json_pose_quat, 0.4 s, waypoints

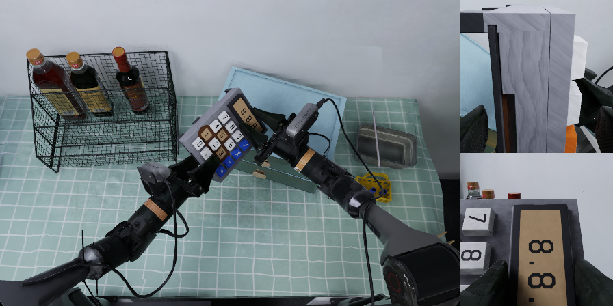R 387 -54 286, 63 78 4, 78 -63 0, 40. L 297 47 270, 77 -64 0, -45 -54 72, 66. Camera -1 1 937, 43 -1 -90, 0 -100 1
{"right": {"position": [0.387, -0.054, 0.286], "rotation": [0.310, -0.626, -0.300, -0.650], "gripper": 0.040}, "left": {"position": [0.297, 0.047, 0.270], "rotation": [0.480, 0.705, 0.038, 0.520], "gripper": 0.066}}

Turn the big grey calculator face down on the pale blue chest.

{"right": {"rotation": [0.310, -0.625, -0.301, -0.650], "gripper": 0.000}, "left": {"position": [0.298, 0.048, 0.270], "rotation": [0.479, 0.704, 0.041, 0.523], "gripper": 0.000}}
